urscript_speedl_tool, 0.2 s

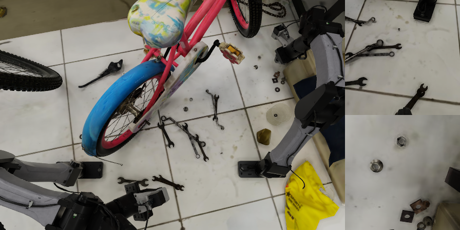R 469 757 416, 1 99 16, 91 -7 41, 20. L -37 631 -99, 73 63 27, 34 1 -94, 0. Camera 874, 1 98 21, 100 -1 0

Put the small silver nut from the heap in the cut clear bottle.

speedl(in_tool([0.064, 0.015, 0.017, 0.01, 0.01, 0.12]), a=5) # right
rq_move(201) # right
speedl(in_tool([0.000, 0.000, 0.000, 0.00, 0.00, 0.00]), a=5) # left
rq_move(255) # left
